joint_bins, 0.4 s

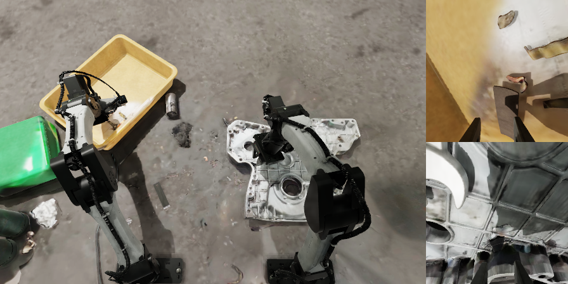R joints 11 116 90 -71 -17 81, 337 -110 74, -17 27 -95, -94 -34 7, 26. L joints 23 137 114 -37 -1 89, 533 464 52, 45 21 -87, -79 -36 -50, 32. Camera 63 36 885, 38 0 -92, 1 -100 0

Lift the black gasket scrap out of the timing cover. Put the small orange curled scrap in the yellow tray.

128 128 128 128 128 128 69 128 128 128 128 128 128 88
